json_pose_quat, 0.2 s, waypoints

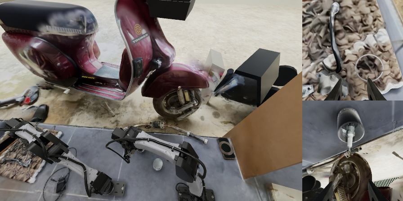R 236 78 429, 53 -15 -83, 47 87 15, 51. L 220 785 347, 18 40 -90, 90 -43 -1, 36. Camera -101 -3 1146, 68 5 -74, 8 -100 1
{"right": {"position": [0.236, 0.078, 0.429], "rotation": [0.288, 0.254, 0.923, 0.000], "gripper": 0.051}, "left": {"position": [0.220, 0.785, 0.347], "rotation": [0.124, -0.823, -0.520, -0.190], "gripper": 0.036}}

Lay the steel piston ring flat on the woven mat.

{"right": {"position": [0.213, 0.047, 0.452], "rotation": [0.285, 0.259, 0.923, -0.003], "gripper": 0.068}, "left": {"position": [0.212, 0.757, 0.420], "rotation": [0.144, -0.816, -0.511, -0.229], "gripper": 0.060}}
